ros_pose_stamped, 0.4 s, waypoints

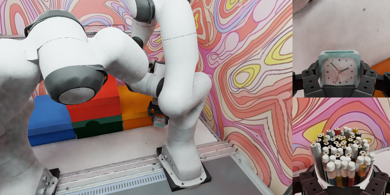R 416 -415 178, -30 -83 -47, -94 34 0, 73. L 191 -279 77, 0 2 -100, 47 88 1, 59. Camera -460 -37 644, 83 -21 -52, -25 -97 0
right_pose: {position: {x: 0.4164, y: -0.4146, z: 0.1775}, orientation: {x: 0.491, y: -0.704, z: 0.295, w: 0.420}}
right_gripper: {position: 0.0730}
left_pose: {position: {x: 0.1906, y: -0.2785, z: 0.0771}, orientation: {x: -0.241, y: -0.970, z: -0.007, w: 0.004}}
left_gripper: {position: 0.0590}

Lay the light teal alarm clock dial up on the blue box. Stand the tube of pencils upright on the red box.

right_pose: {position: {x: 0.4436, y: -0.4203, z: 0.2237}, orientation: {x: 0.554, y: -0.653, z: 0.335, w: 0.392}}
left_pose: {position: {x: 0.1784, y: -0.1717, z: 0.1883}, orientation: {x: 0.016, y: -0.999, z: -0.032, w: -0.034}}
left_gripper: {position: 0.0357}
